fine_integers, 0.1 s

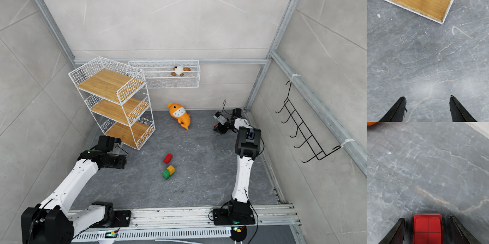R 567 -313 14, 46 51 -72, 74 -67 -1, 56. L 246 281 125, 37 -4 -93, -9 -100 0, 56. Camera -135 -50 904, 65 -1 -76, -2 -100 0
56668,-31295,1356,-24343,-10795,-9702,5626,24649,28052,12545,30603,-1362,5913,5629

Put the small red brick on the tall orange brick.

56683,-31317,1357,-24359,-10791,-9682,5598,24658,28032,12568,30586,-1381,5911,5660
